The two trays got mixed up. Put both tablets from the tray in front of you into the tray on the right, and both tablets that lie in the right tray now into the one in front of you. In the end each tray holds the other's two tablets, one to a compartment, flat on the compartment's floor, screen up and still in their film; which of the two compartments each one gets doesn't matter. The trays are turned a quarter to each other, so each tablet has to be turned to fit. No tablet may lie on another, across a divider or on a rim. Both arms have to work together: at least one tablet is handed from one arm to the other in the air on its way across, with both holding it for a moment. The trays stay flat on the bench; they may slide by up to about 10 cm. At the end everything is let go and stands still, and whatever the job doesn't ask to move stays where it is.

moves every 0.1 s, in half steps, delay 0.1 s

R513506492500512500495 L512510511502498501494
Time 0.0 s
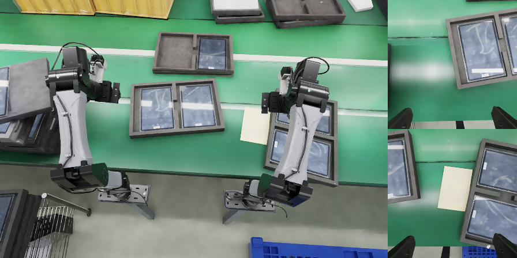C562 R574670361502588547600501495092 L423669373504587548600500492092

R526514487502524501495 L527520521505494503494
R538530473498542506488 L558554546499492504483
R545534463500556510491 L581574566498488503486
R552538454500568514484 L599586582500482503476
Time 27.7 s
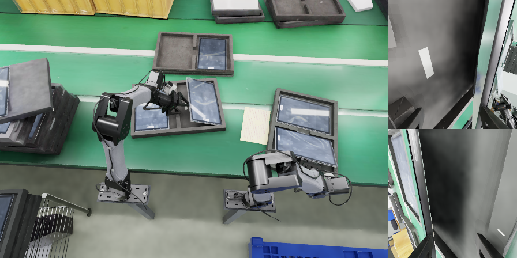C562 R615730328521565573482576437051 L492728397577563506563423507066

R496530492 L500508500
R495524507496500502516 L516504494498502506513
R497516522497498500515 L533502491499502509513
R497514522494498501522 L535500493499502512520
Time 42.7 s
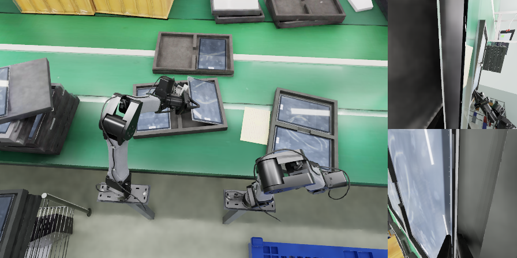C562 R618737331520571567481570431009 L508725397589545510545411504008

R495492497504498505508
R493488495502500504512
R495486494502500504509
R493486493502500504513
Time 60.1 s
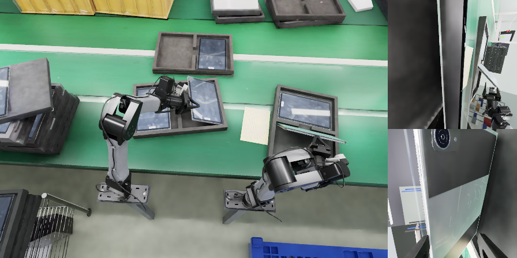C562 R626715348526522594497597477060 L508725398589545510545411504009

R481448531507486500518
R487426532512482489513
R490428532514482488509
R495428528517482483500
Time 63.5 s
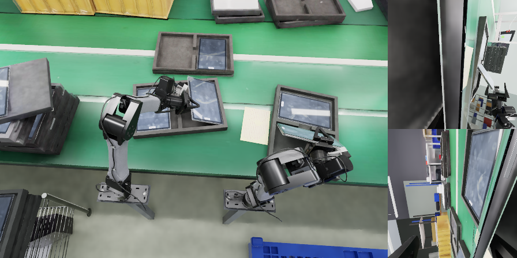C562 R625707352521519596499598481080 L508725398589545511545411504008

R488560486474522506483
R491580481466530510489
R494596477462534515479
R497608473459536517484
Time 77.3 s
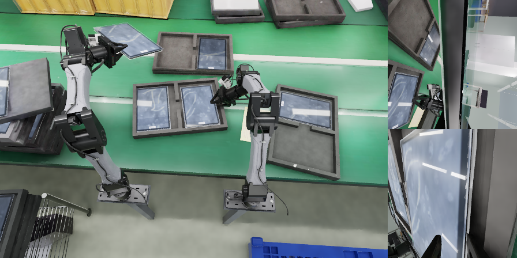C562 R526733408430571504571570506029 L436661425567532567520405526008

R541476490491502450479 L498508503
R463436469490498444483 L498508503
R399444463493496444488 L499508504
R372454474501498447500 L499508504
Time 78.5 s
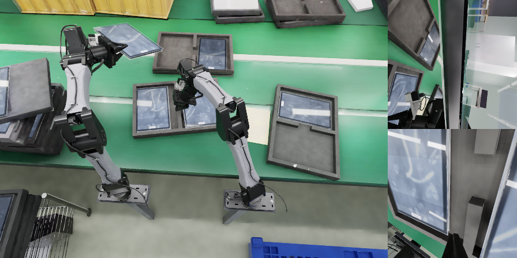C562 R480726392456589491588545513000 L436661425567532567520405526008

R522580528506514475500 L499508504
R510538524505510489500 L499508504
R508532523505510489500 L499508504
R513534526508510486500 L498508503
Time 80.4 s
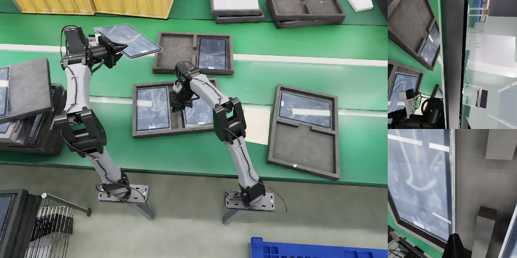C562 R477728393454588491588547509000 L436662425567533566520406526008

R525538517507504480500
R525536517507504480500
R525538517507504480500
R525538517507504480500
R525538517507504480500
R523538516507504480500
R524538514507504480500
R522536513505504482500
R522536511503504482500
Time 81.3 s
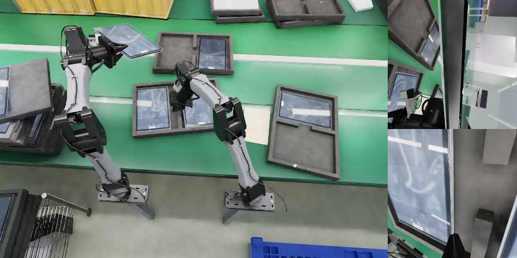C562 R477729394454589493588546510000 L436662425567533566520406526008

R522536511503504482500
R522536511503504482500
R523536509503504482500
R523536509503504482500
R520536509503504482500
R521536508503504482500
R520534509503504482500
R521536508503502482500
R521534508503502482500
R500500500500500500500
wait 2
R507504505
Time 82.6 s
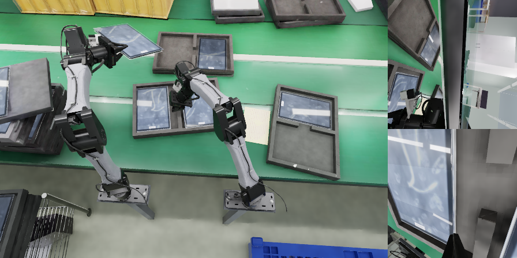C562 R477728393453588492587548509000 L436662425567533567520406527008

R508506506505502493500
R508506506505502493500
R501518508507502493500
R496532509511504495500
R500562507507504493500
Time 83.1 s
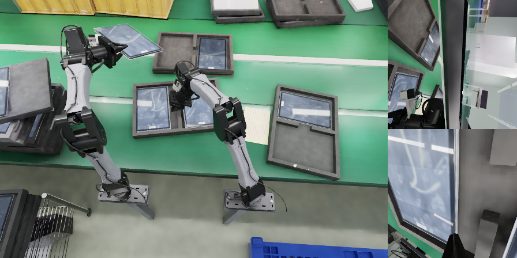C562 R476729394452587493587549509000 L436662425567533567520406527008

R505584503502502490500
R506572509504502491500
R507574507502500490500
R509578501501500488500
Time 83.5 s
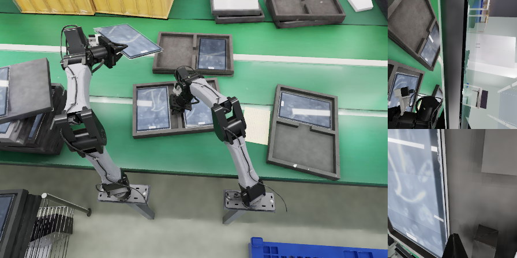C562 R476735394451587494587549509000 L436662425567533567520406527008

R510578497499500487500
R508544499500500490500
R508518499503500492500
R510520500504500491500
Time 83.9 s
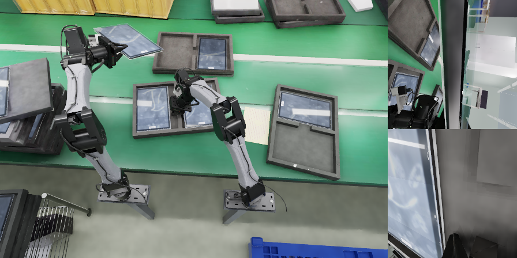C562 R476738394450587493586550508000 L436662425567533567520406527008

R507520497502500490500
R507520497502500490500
R508520499502500490500
R510520500502500490500
R510520500504500491500
R508520499502500490500
R508520499502500490500
R508520499502500490500
R508520499502500490500
R508520499502500490500
R510520500504500491500
R512520501503500492500
R509518501503500492500
R510518500501500491500
R510518500501500491500
R503522500502500501500
R497524498499500512500
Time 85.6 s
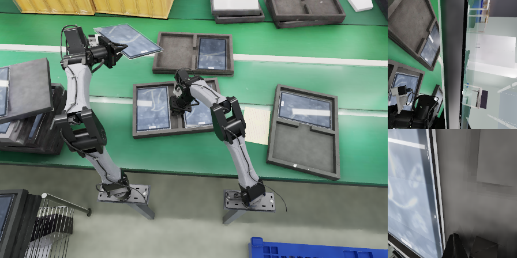C562 R476738394450587494586550509000 L436662425567533567520406527008

R490524498499500519500
R482524495496500524500
R477524494496500524500
R479524495494500523500
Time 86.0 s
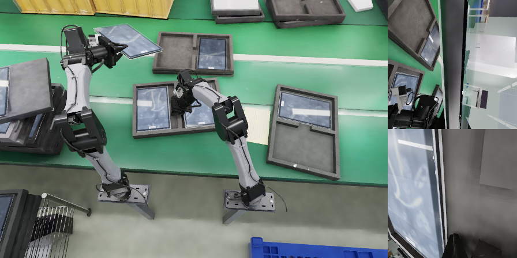C562 R475738395442581495581558509000 L436662425567533567520406527008

R479524492495500518500
R480524491495500514500
R482524490497498508500
R486524488
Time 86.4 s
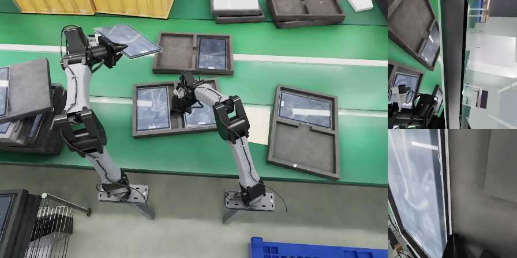C562 R473738395434575494575566507000 L436662425567533567520406527008

R488524489
R489526488
R490526486
R490526486
R490526486
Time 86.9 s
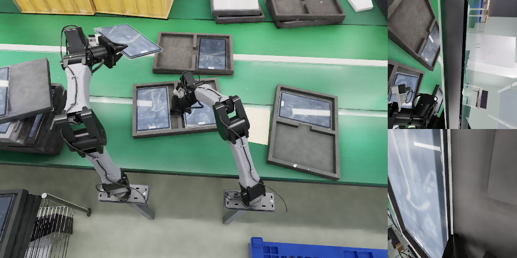C562 R473738395433574495574567507000 L436662425567533567520406527008

R490526486
R492526487
R490526486
R490526486
R492526487
R492526487
R490526486
R490526486
R491516489496498502514
R491506491497496505507
R492502490497496505511
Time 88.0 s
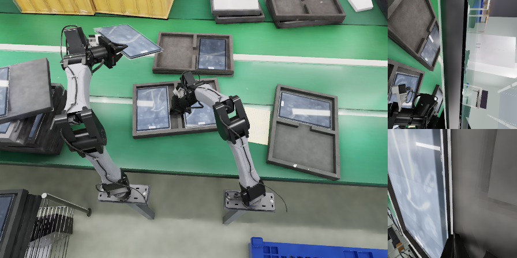C562 R473738396433574495574567507003 L436662425567533566520406527008

R490500490495496507508
R492494490494496508517
R492492490494496508515
R489490488494496513521
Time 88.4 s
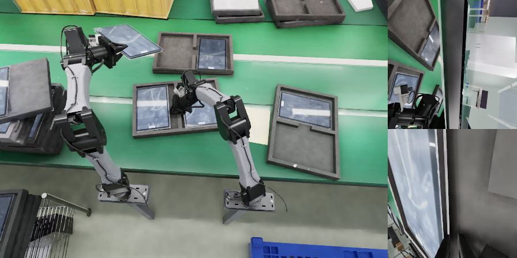C562 R473736396432573495573568508014 L436662425567533566520406527008

R485494487494496513515
R482494485494496513521
R479496485495496511515
R474496484497496508521
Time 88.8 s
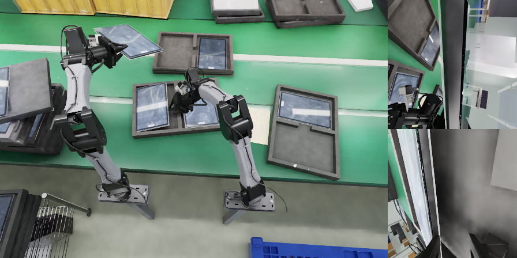C562 R474732396428569494568573507037 L436662425567533566520406527008

R473498483498496503515
R471498482497496500521
R469498481497496498515
R468500480496496495521
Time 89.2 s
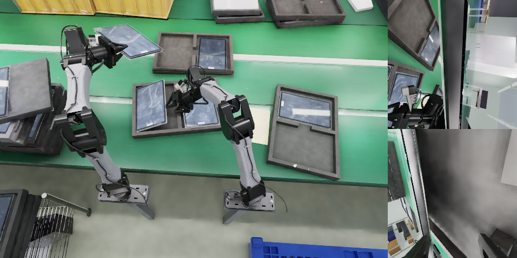C562 R474728396424565493565576507061 L436662425567533566520406527009

R468506480496496492514
R466504479497498490520
R464506478497498490514
R469514481498500489508
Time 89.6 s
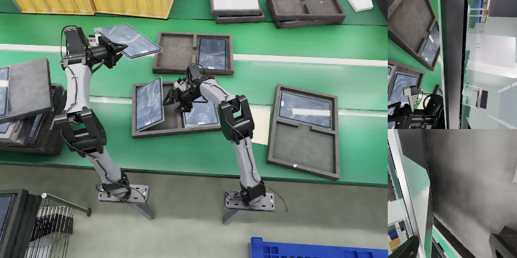C562 R472725397423564493563577507086 L436662425567533566520406527009

R479524485498500486500
R479522485498500486500
R477524484498500486500
R477524484498500486500
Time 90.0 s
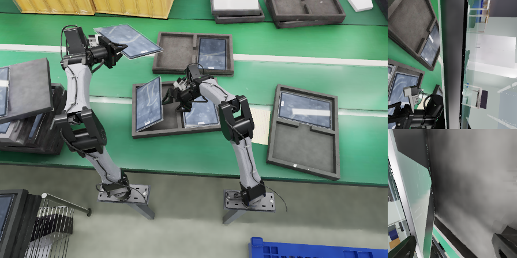C562 R472725397424564493564577507090 L436662425567533566520406527009

R477524484496500488500
R477524484496500488500
R477524484496500488500
R477524484496500488500
R477524484496500488500
R477524484496500488500
R477524484496500488500
R477524484496500488500
R477524484496500488500
R477524484496500488500
R451502493504492508500
R427480500510484527500
R415478496511484532500
R404476491510482539500
R406486488509486533500
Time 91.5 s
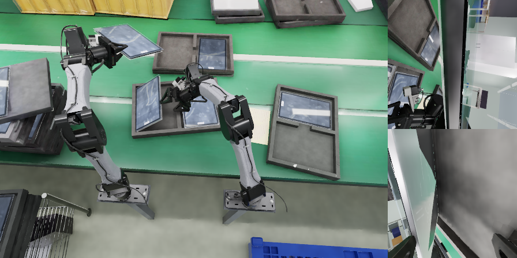C562 R470723397420559492559580509090 L436662425567533566520406527009

R415504482503488527500
R426520477498492520500
R435534474492494514500
R447552470487498505500
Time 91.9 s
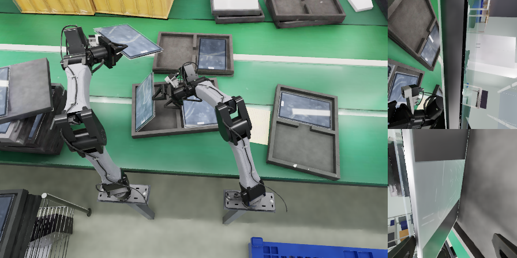C562 R460718397413548492546587514090 L436662425567533566520406527009

R462546478484502506500
R472506485488502511500
R472482480489498512500
R480468486494498513500
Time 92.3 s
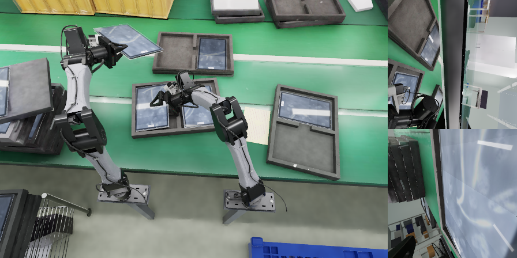C562 R458727395414550492550587503091 L436662425567533566520406527009

R488452496498498513500
R485446497500496514500
R482438497503496517500
R482440497503494517500
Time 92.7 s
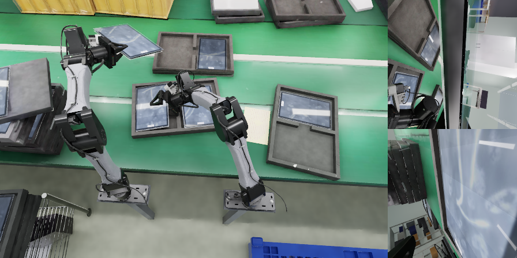C562 R458727396413549492550587500091 L436662425567533566520406527009

R482440497503494517500
R481440496506494516500
R481440496506494516500
R482440495506492516500
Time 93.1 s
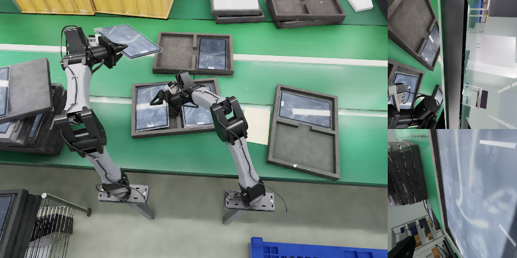C562 R458727396413549493550587499091 L436662425567533566520406527009

R482440495506492516500
R482440495506492516500
R482440495506492516500
R482440495506492516500
R482440495506492516500
R482442495506492516500
R483444496507492515500
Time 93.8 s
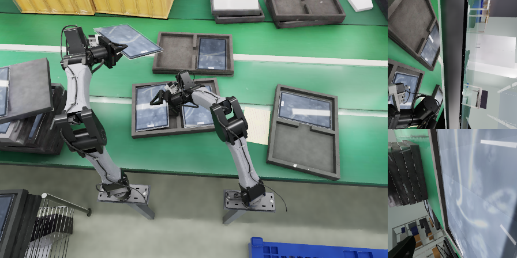C562 R458727396413549492549587498091 L436662425567533566520406527009

R483448496508494513500
R483452496508494513500
R485454497509494511500
R485454497509494511500
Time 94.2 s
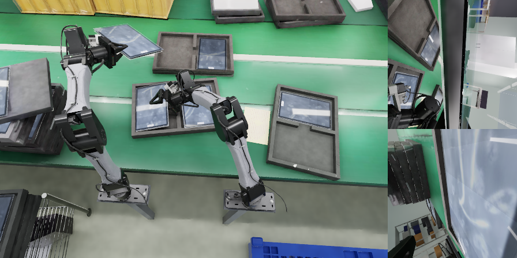C562 R458725396412547492548588498091 L436662425567533566520406527009

R485456497509494511500
R485456497509494511500
R485456497510494510500
R485456497510494510500
R487456498510494510500
R487456498510494510500
R487456498510494510500
R487456498510494510500
R485456497510494510500
R487460498509496509500
R490470498508498506500
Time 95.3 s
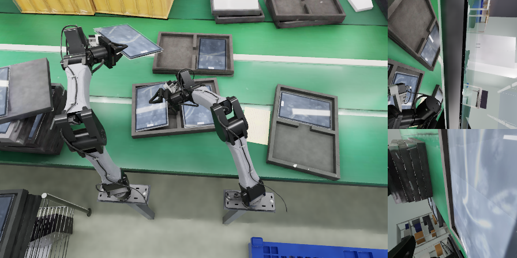C562 R457723395411545491545589499091 L436662425567533566520406527009

R491480499507498505500
R493486500506498502500
R494490501
R494492501
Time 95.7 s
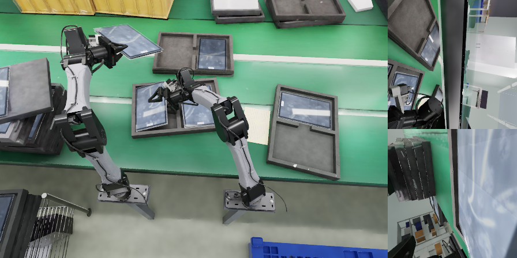C562 R456721395410543490543590500091 L436662425567533566520406527009

R494494501
R497496500
R497498500
R497498500
R497498500
R497498500
R497498500
R497498500
R497498500
R496524502503502495484
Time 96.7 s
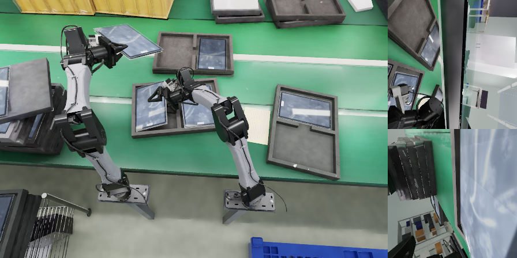C562 R456720395410543490543590501091 L436662425567533566520406527009

R497548505501502491484
R498558499500502490474
R502566494496502488482
R511570495495502487473
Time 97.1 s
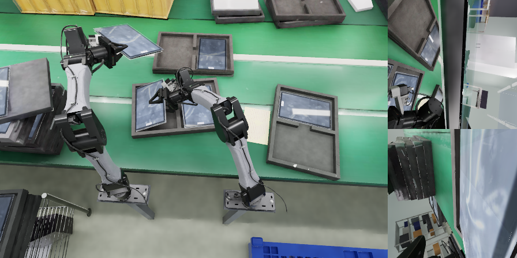C562 R455720395411544491544590503064 L436662425567533566520406527009

R518576495492502484481
R520574502494504488472
R521574508497504490481
R523574506496502492475
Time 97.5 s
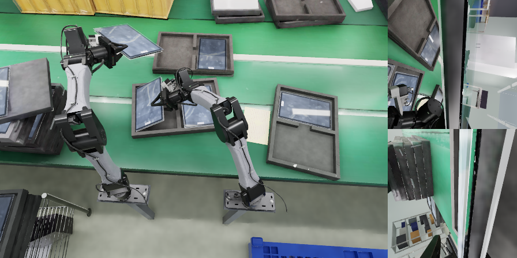C562 R455721395411545491545589504028 L436662425567533566520406527009

R523574506495500497484
R521572505495502497486
R517560504494500501491
R514556505496498502492
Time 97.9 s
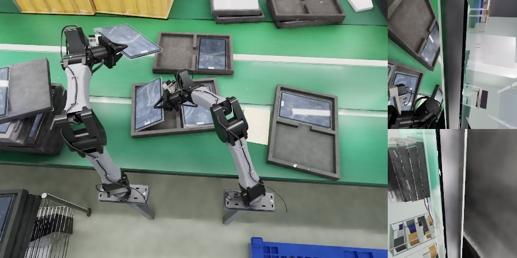C562 R456724395412547492547588504009 L436662425567533566520406527009

R514554505494498501492
R514554505494498501492
R510534502496498502492
R508514503498498503492
R508514503
R508514503
R508516503
R508516503
R508514503
R508514503
R508514503
R508514503
R508516503
R506514502
R504514498
R504514498
R504514498
R504514498
R499450502515490518492
R495384507530482533492
R502366504529482532492
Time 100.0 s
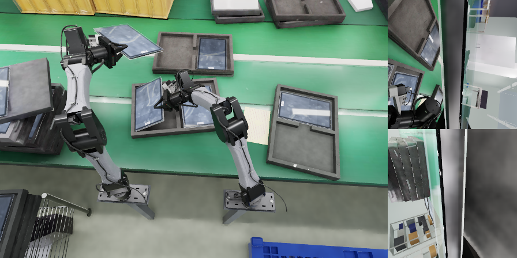C562 R457724395412546492546589504008 L436662425567533566520406527009

R508350503528484530492
R516330501529490525492
R526310498528494522492
R560328505528514515492
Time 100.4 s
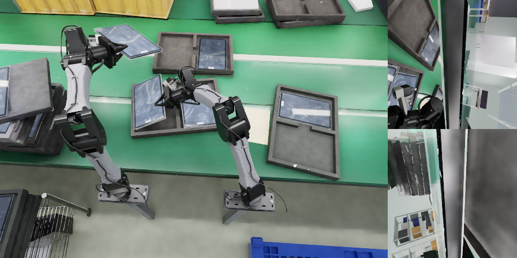C562 R458716395409541489540591508008 L436662425567533566520406527009

R593364514526532508492
R640408510521552505492
R666444514515568503492
R674458520513576502492
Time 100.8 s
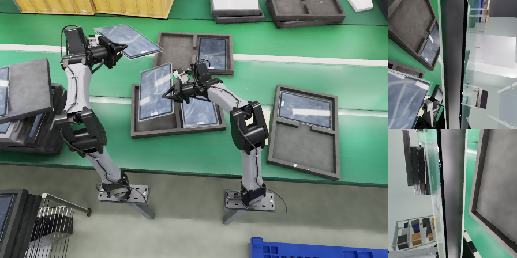C562 R473699391407538502538592509008 L436662425567533566520406527009

R672450526518578503492
R667436527524576504492
R666428524528574505492
R671442515520574502492
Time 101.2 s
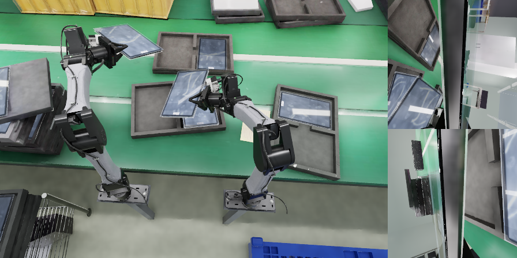C562 R501699389415540533540591492008 L436662425567533566520406527009

R676458506513574499492
R678468500510574497492
R679472496510574497492
R670478477510564497492
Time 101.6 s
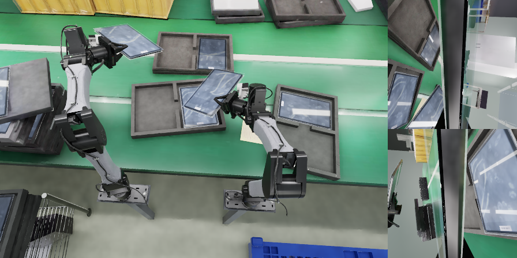C562 R527695386430538560534592482008 L436662425567533566520406527009

R660486461507556497492
R658496449504554498492
R653504442502550497492
R651510435501548496492
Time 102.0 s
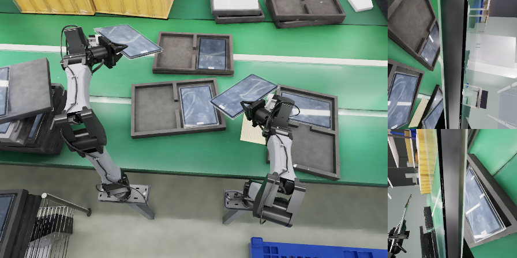C562 R554693379452537580526593473008 L436662425567533566520406527009

R646514431499546494492
R653512432498546496492
R659508433500544497492
R656502438503542492492
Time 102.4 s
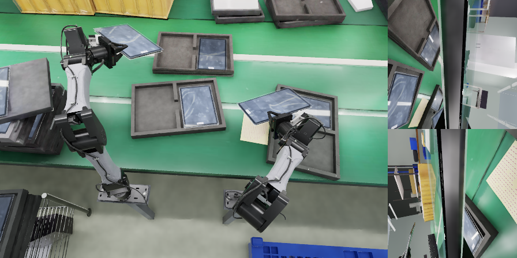C562 R581695368477538590514592464008 L436662425567533566520406527009

R650496446508540486492
R631508453503542485492
R620524455499546487492
R610524462499546484492
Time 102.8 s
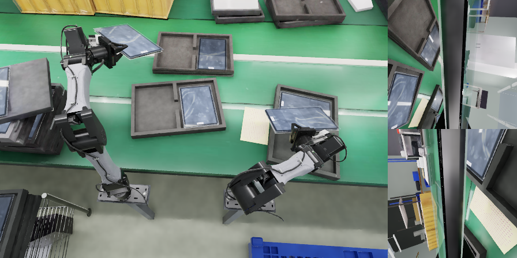C562 R603699358501540592503592460008 L436662425567533566520406527009

R607532463498550486492
R593528468498544489492
R584516474501540488492
R553506484499526494492
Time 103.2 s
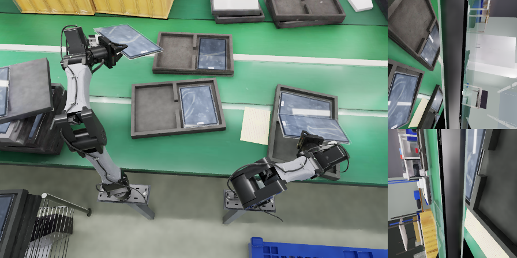C562 R613705353518541590496591459008 L436662425567533566520406527009

R527502490497518500492
R517500493498512499492
R519500494497512498492
R520500492498510496492
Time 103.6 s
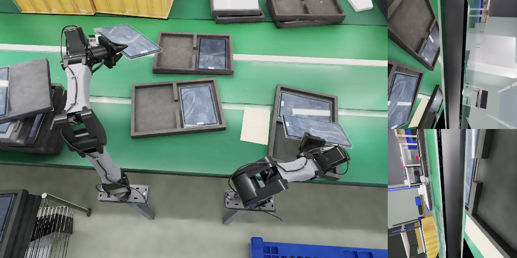C562 R615706352521541589493591460008 L436662425567533566520406527009

R520500492496510495492
R520500492496510495492
R519500494496510495492
R519500494496510495492
R520498492496510495492
R520500492496510495492
R520498492496510495492
R520498492496510495492
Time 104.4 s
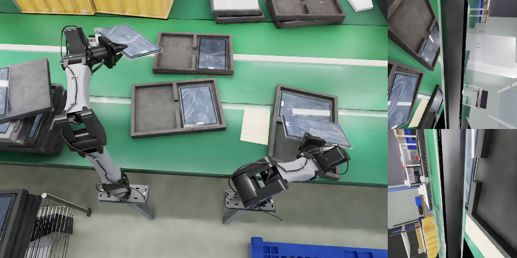C562 R615706352521541589492591459008 L436662425567533566520406527009

R520498492497510493492
R520498492497510493492
R522496493497510493492
R525542488490518498492
R530588482482528502492
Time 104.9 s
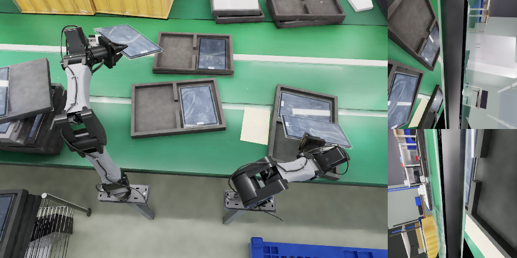C562 R615706352521542588492591459008 L436662425567533566520406527009

R530604482482526502492
R530596485487522498492
R533560491494516488492
R537538496498510479492
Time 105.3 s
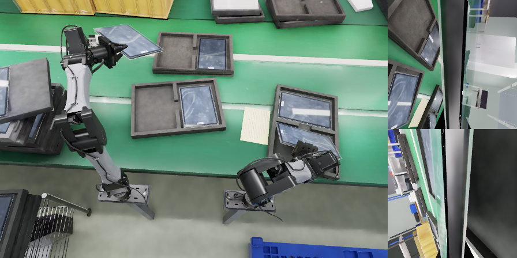C562 R614721349522549584481587454009 L436662425567533566520406527009

R519574484484518499492
R499608470471524521492
R497590469475522522514
R497584466479522522512
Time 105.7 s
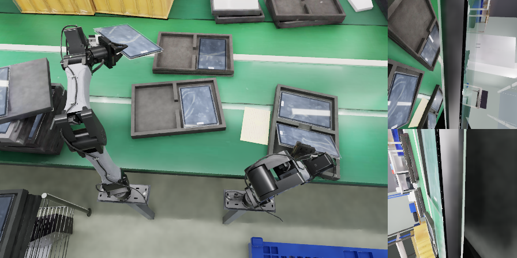C562 R615725350524547585486588455009 L436662425567533566520406527009

R492586463478520524523
R491572464483516517513
R500556458474516513510
R504550446465516512500
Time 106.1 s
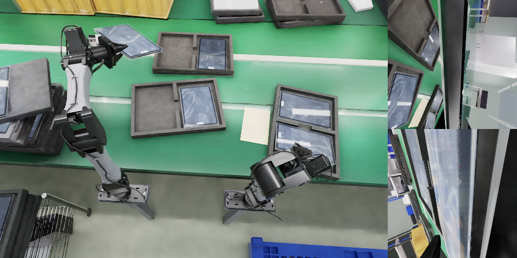C562 R613732349522552582480585452033 L436662425567533566520406527009

R496552436455514515500
R489546429449512518500
R470554413438510525500
R451564399428510533500
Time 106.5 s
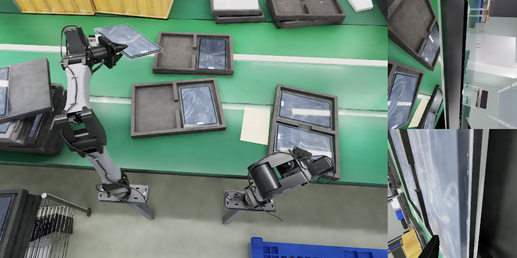C562 R613734344521562575478578442036 L436662425567533566520406527009

R448554400433508533494
R446542399440510534494
R441516407457508533489
R438494418473506532492
